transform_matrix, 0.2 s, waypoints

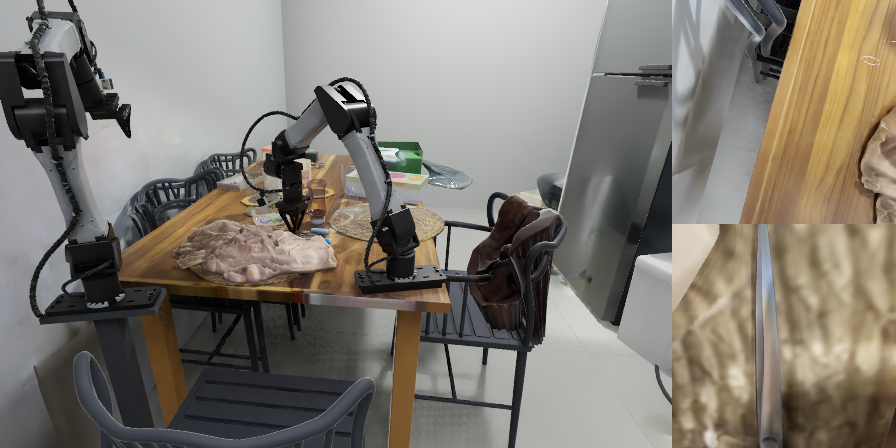R 318 -89 22, -1 -1 -100, 87 -49 -1, 24. L 271 347 314, 46 -1 -89, 0 -100 2, 93. Camera -727 -57 451, 92 -14 -37, -15 -99 0
right matrix: 0.493 0.870 -0.011 0.318 0.870 -0.493 -0.006 -0.089 -0.011 -0.006 -1.000 0.022; gripper: 0.024
left matrix: 0.887 -0.001 0.463 0.271 0.006 -1.000 -0.014 0.347 0.463 0.015 -0.886 0.314; gripper: 0.093

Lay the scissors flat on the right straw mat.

right matrix: 0.494 0.870 -0.011 0.316 0.870 -0.494 -0.007 -0.090 -0.011 -0.007 -1.000 0.017; gripper: 0.014
left matrix: 0.887 -0.001 0.463 0.270 0.006 -1.000 -0.014 0.347 0.463 0.016 -0.886 0.314
